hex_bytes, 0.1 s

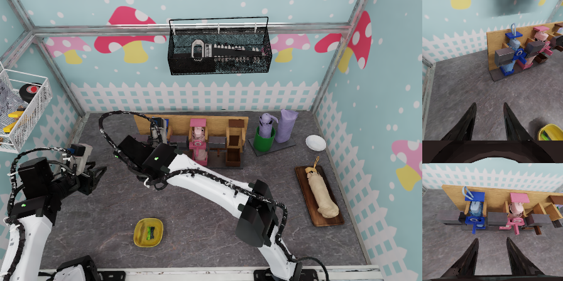R -141 631 462, 6 55 83, 100 -9 -1, 48. L -364 671 410, 37 47 80, 91 0 -41, 43. Camera 882, 0 79 61, 100 0 0

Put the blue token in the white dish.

7AD78889684D83A8247EB8008008008008008008E7
